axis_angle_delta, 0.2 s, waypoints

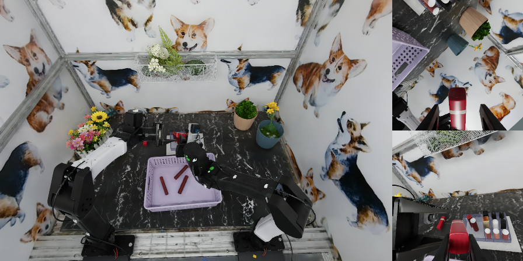R 355 -4 262, 92 33 -19, 26 -91 -33, 22. L 393 42 236, 27 -90 -34, 71 -5 70, 49. Camera -129 -44 889, 64 -2 -77, -3 -100 0

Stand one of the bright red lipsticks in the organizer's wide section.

right position: 0.4 0.3 -0.1; rotation: -0.67 0.68 0.29 1.3; gripper: 1.1
left position: 0.4 3.5 -1.1; rotation: 0.85 -0.26 -0.46 9.2; gripper: 6.0
